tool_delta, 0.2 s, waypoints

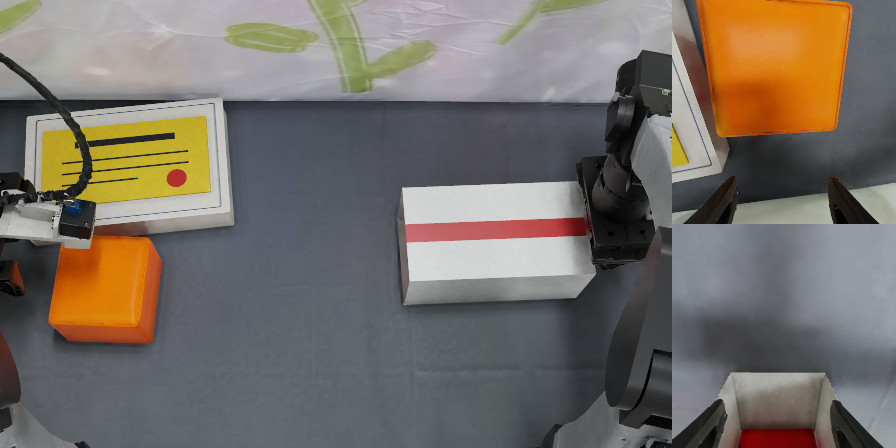R 298 881 359, 8 100 -1, 4 -1 -100, 74. L -330 839 309, 17 97 -15, -4 -15 -99, 64. Camera 954, 0 92 39, 100 0 0

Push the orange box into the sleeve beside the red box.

R500500500500500500501 L496497510501500500501
